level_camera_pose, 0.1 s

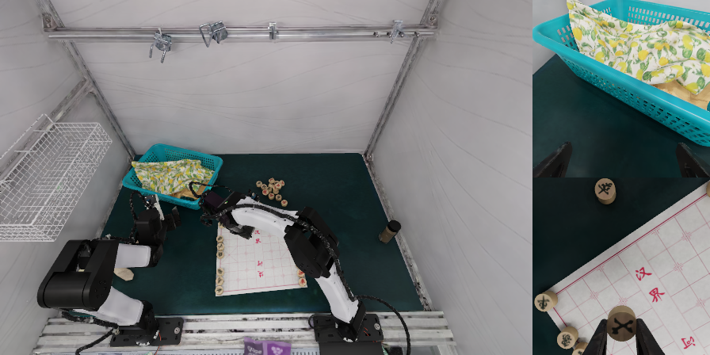R -77 794 432, 13 93 35, 88 6 -47, 25. L -391 793 496, -23 42 88, 97 -1 26, 93. Camera 872, 0 77 64, 100 0 0
R481699358513593535588506453025 L402698374477542588597499526093

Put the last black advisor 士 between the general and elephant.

R474696352507592538592509463020
